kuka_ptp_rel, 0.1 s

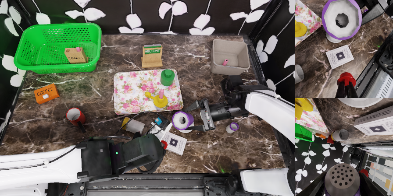R joints 4 86 46 -52 -62 69, 212 -142 129, -7 88 -46, -94 -21 -27, 51. L joints -80 78 50 -20 -13 -32, 118 -49 149, 34 -59 -73, -69 -69 24, 5. Camera -3 -2 719, 45 -1 -89, 0 -100 1

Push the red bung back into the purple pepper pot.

R: GRIP(39.7)
L: PTP_REL {A1 1.63, A2 -0.13, A3 1.74, A4 -1.96, A5 1.07, A6 1.02}
L: GRIP(0.0)
